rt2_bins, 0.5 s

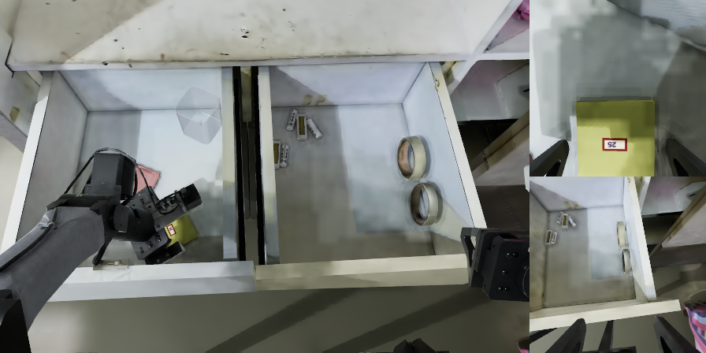R 168 -292 292, 65 -7 -76, -8 -100 2, 65. L 266 169 22, 19 -32 -93, -88 -47 -2, 92. Camera 53 1 728, 42 -3 -91, -2 -100 2

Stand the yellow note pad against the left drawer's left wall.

0 128 128 128 128 128 128 72 127 128 128 128 129 128 0
